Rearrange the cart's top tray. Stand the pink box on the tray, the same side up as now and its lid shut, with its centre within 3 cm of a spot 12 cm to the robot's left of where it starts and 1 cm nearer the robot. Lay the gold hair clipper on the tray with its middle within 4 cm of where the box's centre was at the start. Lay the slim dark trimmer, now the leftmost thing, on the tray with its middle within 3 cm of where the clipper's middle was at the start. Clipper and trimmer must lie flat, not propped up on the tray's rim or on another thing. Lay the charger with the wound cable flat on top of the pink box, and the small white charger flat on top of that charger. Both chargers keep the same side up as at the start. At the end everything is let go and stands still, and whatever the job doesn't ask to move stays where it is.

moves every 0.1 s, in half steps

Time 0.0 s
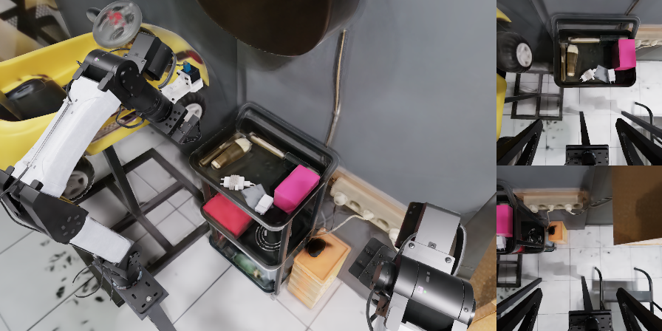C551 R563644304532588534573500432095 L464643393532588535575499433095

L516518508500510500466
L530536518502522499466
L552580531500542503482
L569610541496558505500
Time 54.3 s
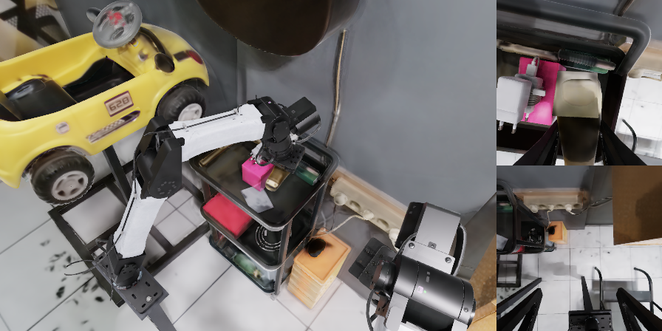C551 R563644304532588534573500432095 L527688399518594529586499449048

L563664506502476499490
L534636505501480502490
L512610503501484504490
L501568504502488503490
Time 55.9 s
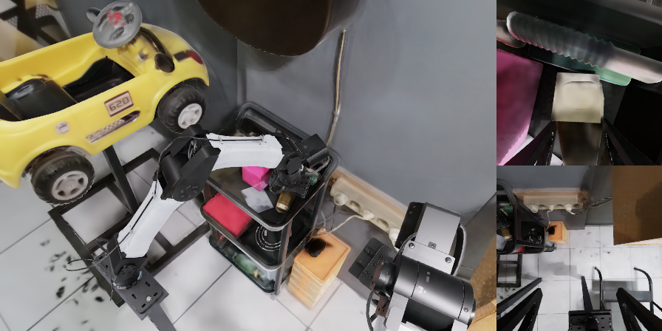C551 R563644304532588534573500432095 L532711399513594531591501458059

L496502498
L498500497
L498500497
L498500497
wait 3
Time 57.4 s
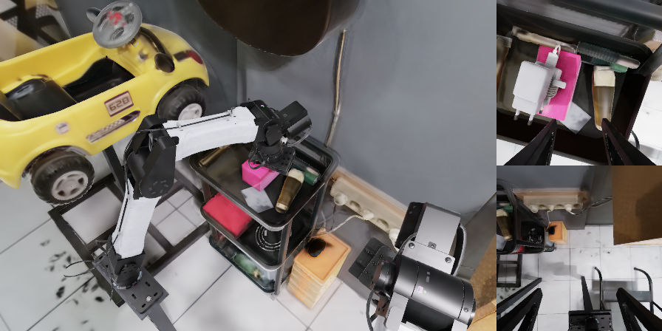C551 R563644304532588534573500432095 L516684401512594533590504456059

L380414545505520504500
L381450568505526504500
L385492590505526506488
L394516599505528506488
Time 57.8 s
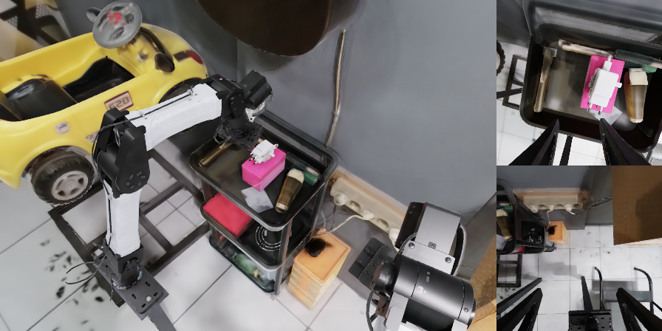C551 R563644304532588534573500432095 L498677413511594534587507452053

L426546600503528508493
L452574598501528509500
L471604593494526512500
L477620588491524514500
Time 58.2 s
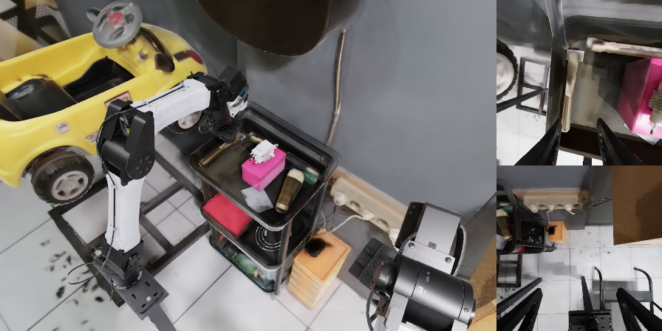C551 R563644304532588534573500432095 L483692430505596529582513444047

L486588569494520509500
L490550559500516503500
L500510537505512496500
L509492526506510495500
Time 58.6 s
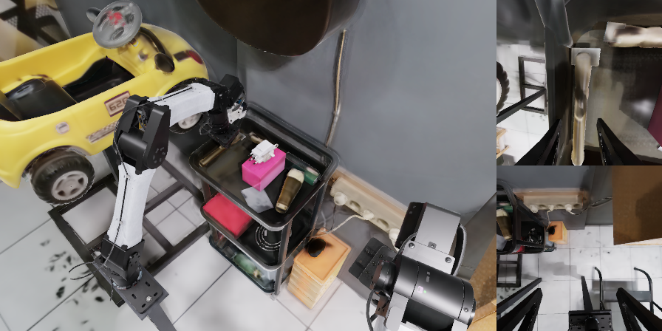C551 R563644304532588534573500432095 L480703437501597524578514439047

L511488512505506494500
L511490509504504495500
L510494507504504495500
L509494506504502495500
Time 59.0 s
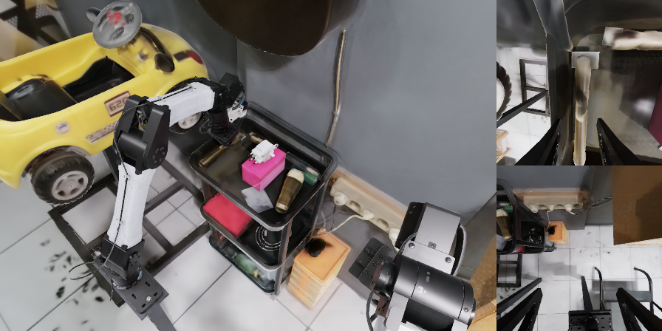C551 R563644304532588534573500432095 L480703438502597525577515438047

L509494506504502495500
L505494504
L503496500
hold
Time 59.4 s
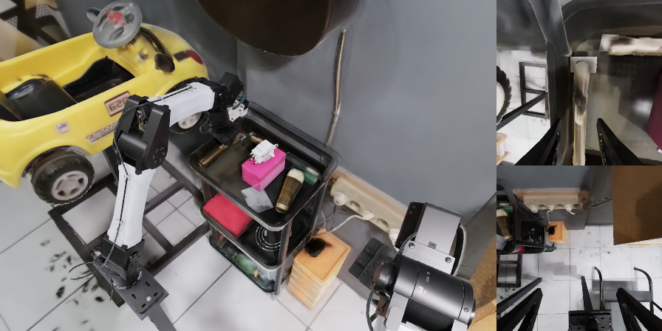C551 R563644304532588534573500432095 L481702439504596526577514437047

hold
L498498497
L498498497
L498498497
L498498497
L498498497
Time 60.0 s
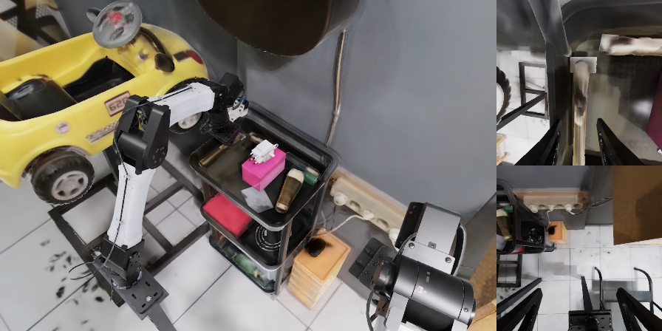C551 R563644304532588534573500432095 L481703438504596526577514437047

L499496498
L500494500
L500494500
L498494501
L500494500
L500494500
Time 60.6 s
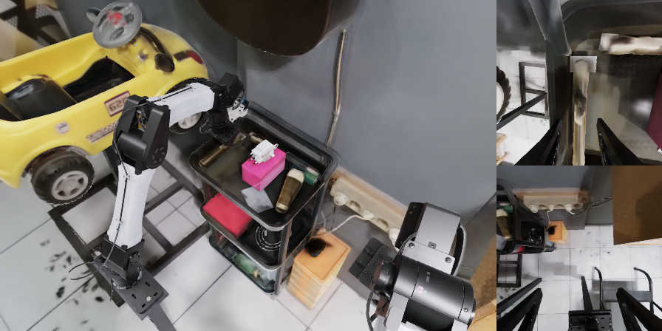C551 R563644304532588534573500432095 L481702438504596526577514437047

hold
hold
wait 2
L507522500494502492500
L515542497491506484500
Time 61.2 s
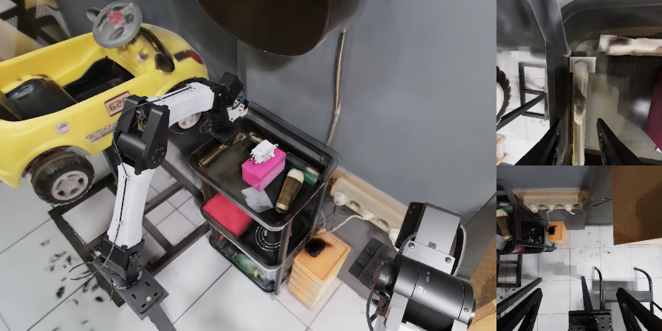C551 R563644304532588534573500432095 L482703438506596526577512437047

L510556497492504486500
L504562499495502494500
L502554503496500498500
L504548502
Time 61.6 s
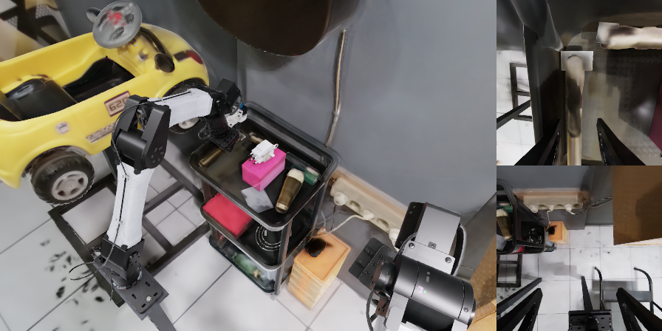C551 R563644304532588534573500432095 L482708437509597524577508436047

L503542500
L500540497494502502500
L502534499494502502500
L503530500
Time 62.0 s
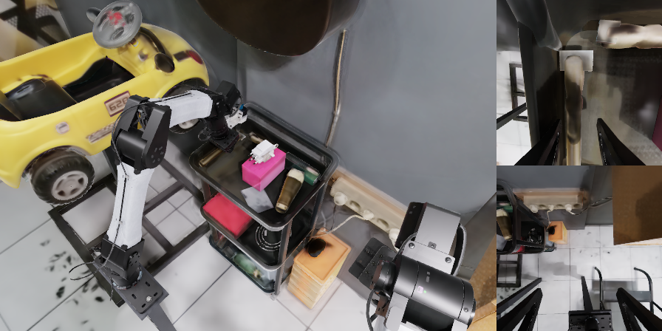C551 R563644304532588534573500432095 L482709437510597524576508436047

L503530500
L503530500
L501526502
L502516503
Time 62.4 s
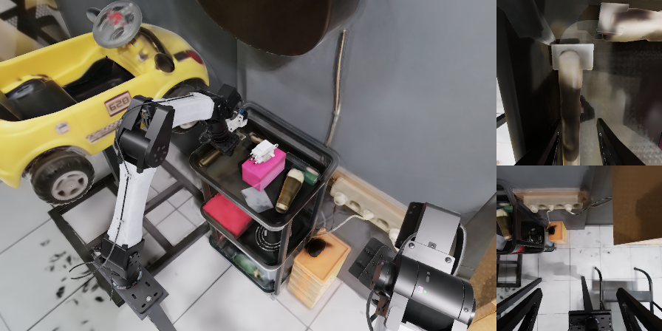C551 R563644304532588534573500432095 L482713436509597521576507435047

L502502506502500499468
L502498506502498499468
L501498504502498499483
L501498504502498499484
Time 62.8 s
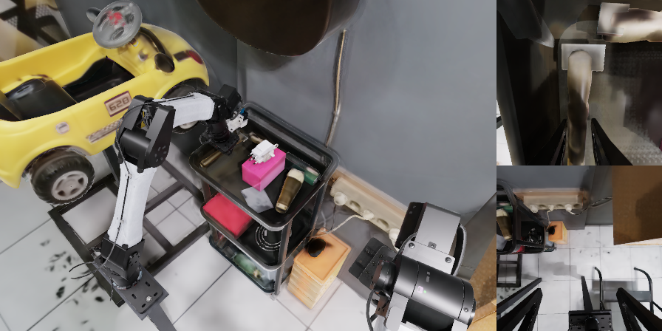C551 R563644304532588534573500432095 L482713437509597521576507435032

L500498503502500499484
L499484498498500501490
L497468492496500501490
L506450481493502497490
L514438468493504493490
L520446459491506491490
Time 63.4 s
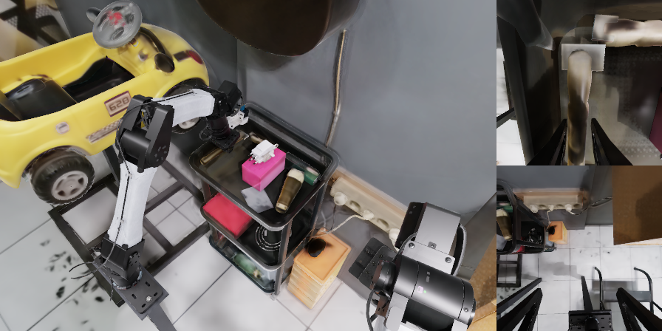C551 R563644304532588534573500432095 L482710436510598518576505435032

L523448456495506489490
L519448469500504490490
L516450478503502490490
L509460481503502493490
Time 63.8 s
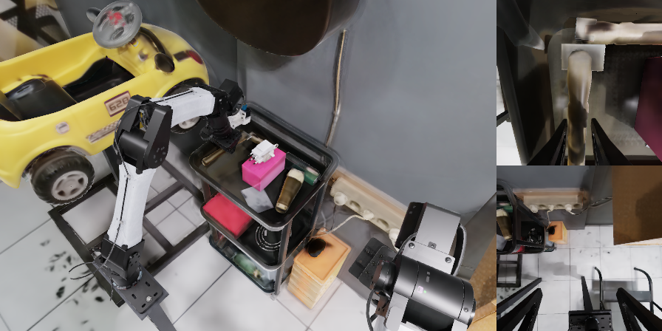C551 R563644304532588534573500432095 L485707433513598517574501433032

L503468483
L503470483
L501470484
L502472486
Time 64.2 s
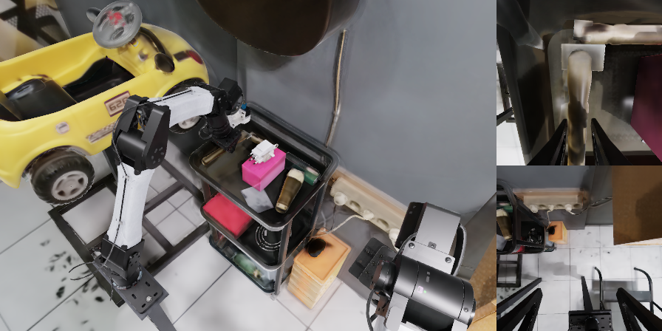C551 R563644304532588534573500432095 L485705432514598517574501433032

L503482490
L503496493
L499506496
L498508497
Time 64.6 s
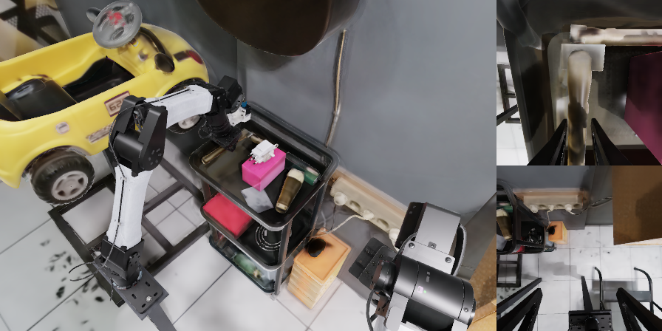C551 R563644304532588534573500432095 L485703431515597517574500433032

L498504501
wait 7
L502528506501492502490
L503554510502488503490
L500570507501488504490
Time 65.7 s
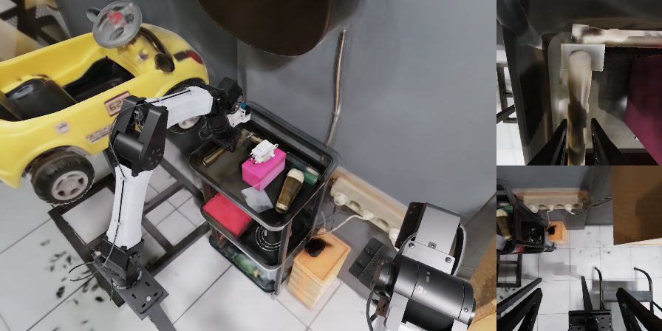C551 R563644304532588534573500432095 L485705432515597518576500435032

L497580502497492507490
L497566500497496507490
L498550501
L501520502503500500490
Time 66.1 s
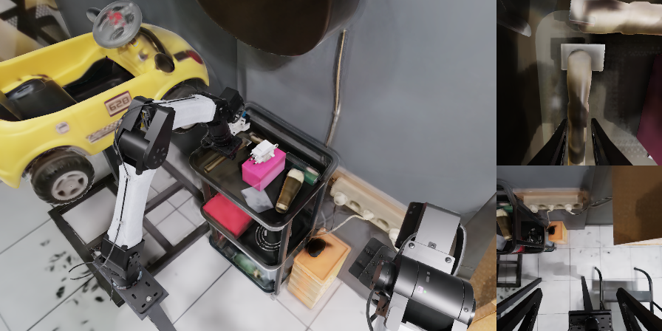C551 R563644304532588534573500432095 L485713431514598516577500437032

L502500499503500498490
hold
hold
hold
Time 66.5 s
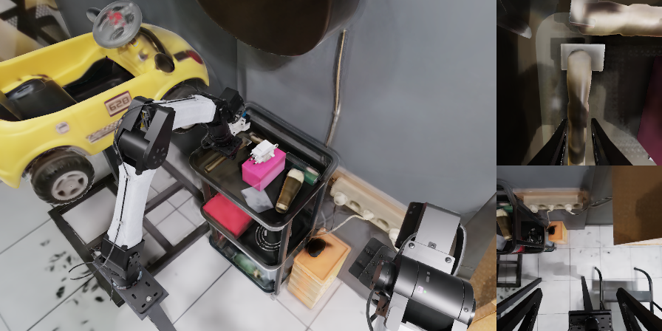C551 R563644304532588534573500432095 L485713431514598517577500437032

hold
hold
hold
hold
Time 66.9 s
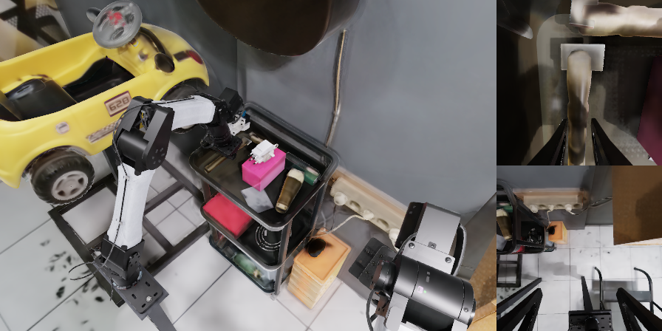C551 R563644304532588534573500432095 L485713431515597518577500437032

hold
L499502498500500503514
L499502498500500503513
L499500498500500503510
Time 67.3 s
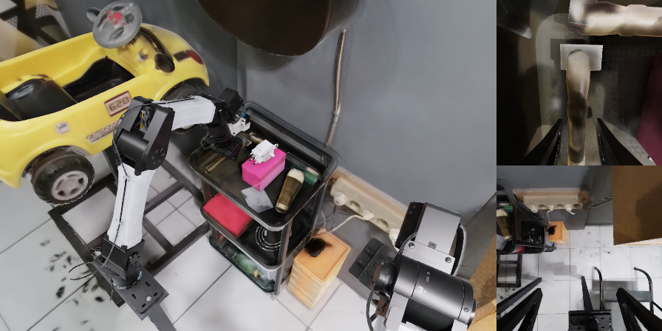C551 R563644304532588534573500432095 L486713431515597518577500437044

hold
hold
hold
L496480498
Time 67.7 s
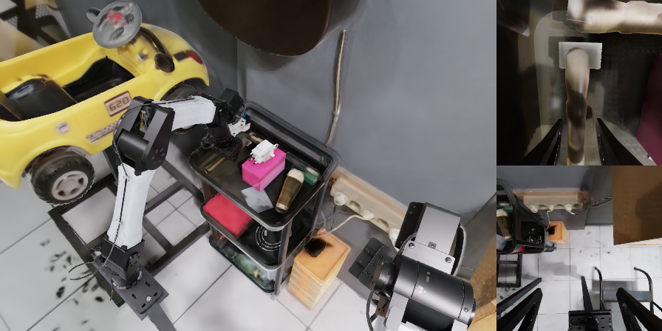C551 R563644304532588534573500432095 L485713430514598517577500437044

L496460495497500502500
L498418484506502495500
L504378475517502486500
L499356444520502483500
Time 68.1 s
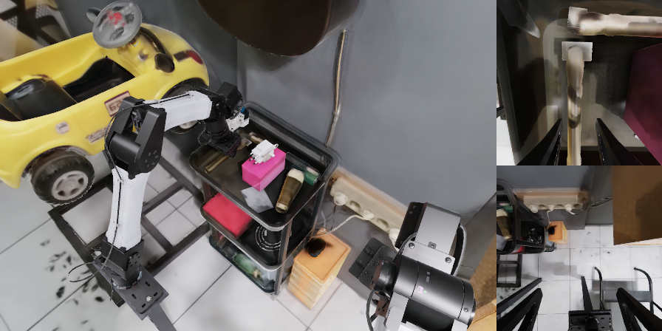C551 R563644304532588534573500432095 L484702427516597520577500436044

L493358419518502484500
L488378398509502491500
L481396388
L484406396499502498500
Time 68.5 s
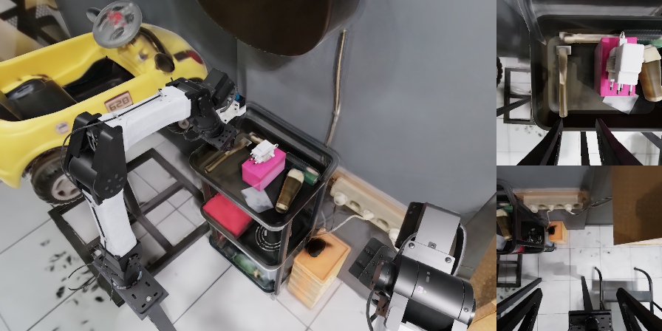C551 R563644304532588534573500432095 L484681414523593528576501435044

L483408404502500499500
L489426429503500498500
L496438454505498494500
L499462481504498495500
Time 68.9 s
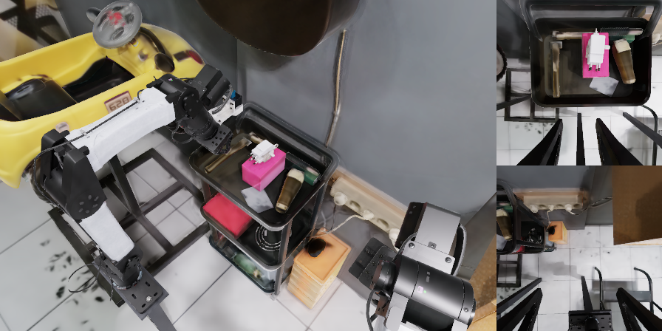C551 R563644304532588534573500432095 L483667400526592529574500433044

L500478497
L501486504
L503488508
L504486509
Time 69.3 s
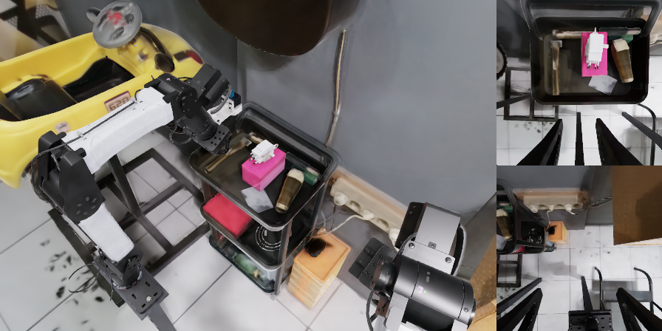C551 R563644304532588534573500432095 L483666399526592529575500434044

L504488509
L502492506
L501498504
hold
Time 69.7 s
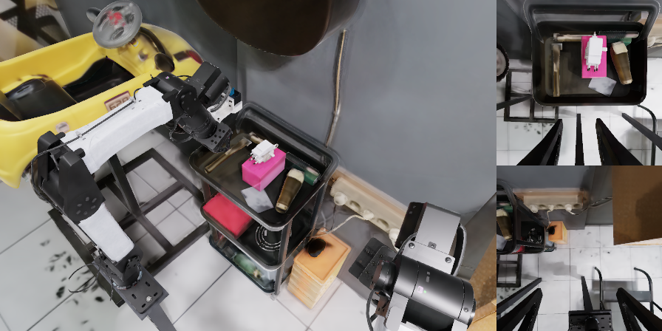C551 R563644304532588534573500432095 L483665400527591530575500434044

hold
hold
hold
hold
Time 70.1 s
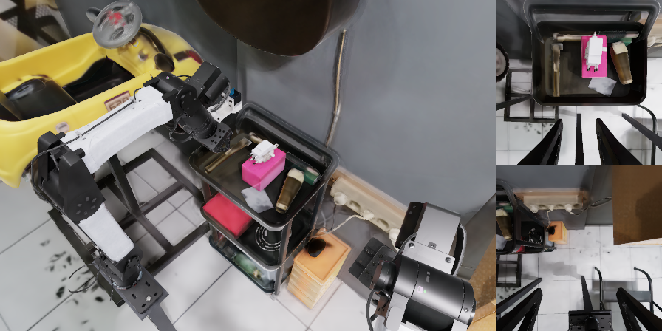C551 R563644304532588534573500432095 L483665400527591530575500434044

hold
hold
hold
hold
